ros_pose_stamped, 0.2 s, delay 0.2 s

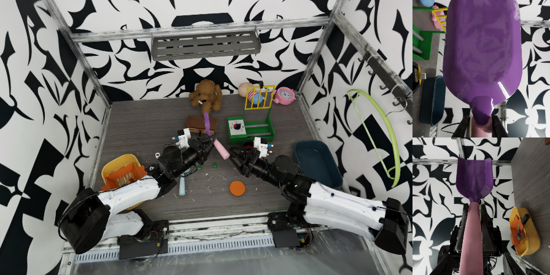R 190 -59 271, 62 79 -2, -1 -3 -100, 47. L 250 5 277, 58 -81 2, 2 4 100, 19. Camera -181 50 940, 56 -3 -83, -8 -100 -2
right_pose: {position: {x: 0.1901, y: -0.0586, z: 0.2714}, orientation: {x: -0.678, y: 0.230, z: -0.232, w: 0.659}}
right_gripper: {position: 0.0469}
left_pose: {position: {x: 0.2498, y: 0.0046, z: 0.2767}, orientation: {x: 0.662, y: 0.226, z: 0.207, w: 0.684}}
left_gripper: {position: 0.0190}

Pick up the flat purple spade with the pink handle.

right_pose: {position: {x: 0.2096, y: -0.0367, z: 0.2783}, orientation: {x: -0.681, y: 0.212, z: -0.218, w: 0.666}}
right_gripper: {position: 0.0459}
left_pose: {position: {x: 0.2497, y: 0.0047, z: 0.2757}, orientation: {x: 0.664, y: 0.227, z: 0.207, w: 0.682}}
left_gripper: {position: 0.0000}
